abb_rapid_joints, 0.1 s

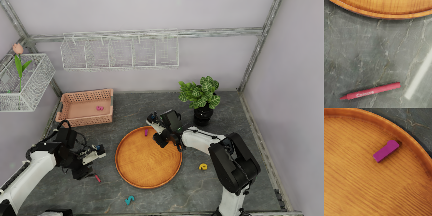R joints 31 102 62 -11 -13 -14, 369 -40 80, 41 50 -76, 76 -65 -2, 34. L joints -4 69 45 -55 18 57, 213 238 94, 15 -32 -94, -89 -46 2, 54. Camera -121 -68 876, 64 0 -76, -2 -100 -2
T_ROB_R: MoveAbsJ [31.3,102.3,62.3,-11.1,-12.6,-13.7], vmax, fine, tool0;
T_ROB_R: g_MoveTo 34.4;
T_ROB_L: MoveAbsJ [-3.9,69.1,45.0,-55.3,17.9,57.2], vmax, fine, tool0;
T_ROB_L: g_MoveTo 54.2;

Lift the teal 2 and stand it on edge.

T_ROB_R: MoveAbsJ [26.3,96.9,47.2,16.1,-32.4,-44.6], vmax, fine, tool0;
T_ROB_R: g_MoveTo 35.4;
T_ROB_L: MoveAbsJ [-11.5,77.7,48.4,-61.9,26.8,85.7], vmax, fine, tool0;
T_ROB_L: g_MoveTo 53.1;
